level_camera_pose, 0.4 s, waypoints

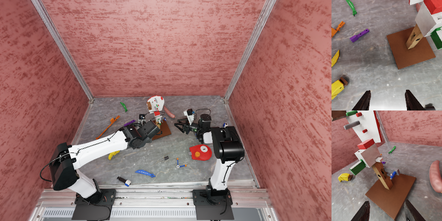R 79 757 522, -89 17 42, 45 34 82, 43. L -127 711 412, -8 77 63, 100 6 4, 46. Camera 889, 0 77 64, 100 0 0
R520689380411517542545534582043 L468678353492577563600506504046

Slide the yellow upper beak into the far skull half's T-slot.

R520689380411517542545534582042 L437689337515595528590499457046
